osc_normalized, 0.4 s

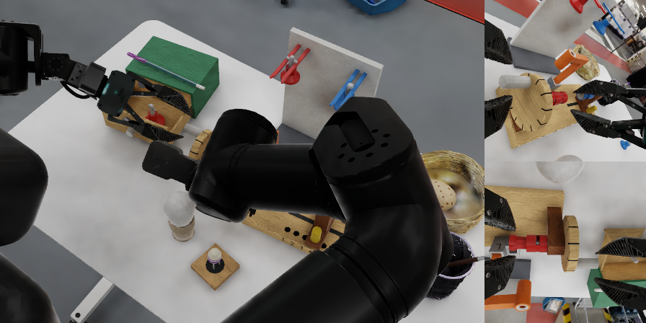R 489 33 124, 57 35 -74, 76 10 64, 33. L 515 174 125, 38 -81 -45, -86 -13 -50, 41. Camera 18 -325 967, 47 34 -81, 59 -81 0

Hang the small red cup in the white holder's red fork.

[0.000, 0.001, 0.004, 0.001, -0.001, -0.002, 0.28, 0.036, -0.067, -0.036, 0.000, 0.000, 0.000, 1.00]
